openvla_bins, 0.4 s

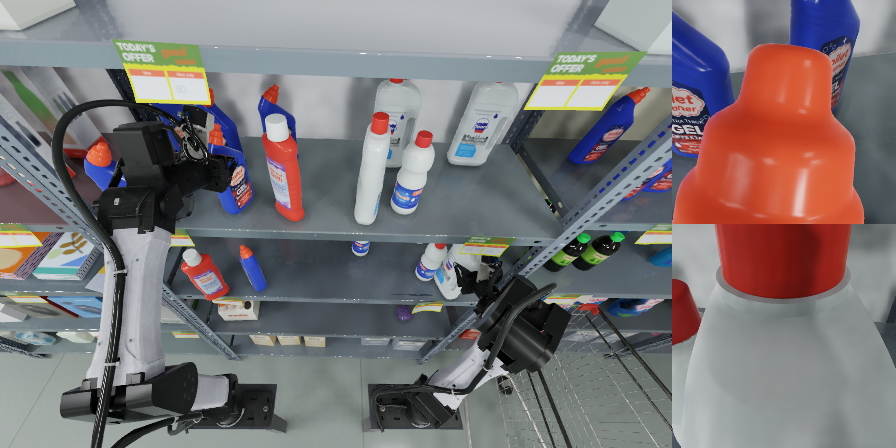R 400 127 858, -19 -57 80, 98 -10 17, 44. L -239 -136 584, 23 -47 86, 97 20 -15, 40. Camera 898, 2 -63 -78

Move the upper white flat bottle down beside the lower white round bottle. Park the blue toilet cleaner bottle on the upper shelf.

128 128 128 127 128 128 0 128 128 127 129 127 128 0
